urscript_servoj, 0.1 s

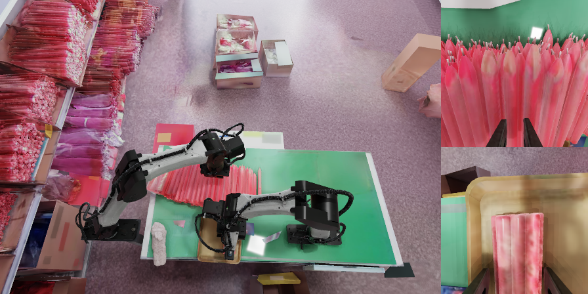R joints 83 108 64 -48 -20 -93, -17 -70 18, -34 1 -94, 7 100 -2, 52. L joints -63 128 115 -75 0 -58, 203 -11 96, 2 -3 -100, -9 -100 3, 16. Camera -126 -25 967, 46 0 -89, 2 -100 1
servoj([1.4421, 1.8808, 1.1104, -0.8354, -0.3452, -1.6301]) # right
rq_move(115) # right
servoj([-1.1003, 2.2369, 2.0134, -1.3094, -0.0046, -1.0100]) # left
rq_move(210) # left

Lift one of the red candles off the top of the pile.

servoj([1.4455, 1.8227, 1.1955, -0.9698, -0.3342, -1.6256]) # right
rq_move(113) # right
servoj([-1.0900, 2.2677, 2.0200, -1.3152, -0.0059, -1.0152]) # left
rq_move(213) # left
